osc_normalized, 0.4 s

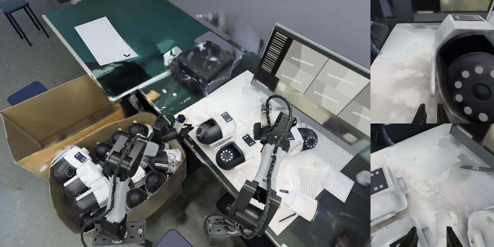R 352 -391 208, 78 -5 -63, -1 -100 7, 33. L 446 -101 79, 43 -87 -22, -89 -45 2, 14. Camera -126 -44 981, 55 -3 -83, -7 -100 -1

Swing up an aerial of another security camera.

[0.292, 0.167, 0.025, 0.032, 0.310, 0.053, 0.27, -0.002, -0.004, 0.003, 0.000, 0.000, 0.000, 0.68]
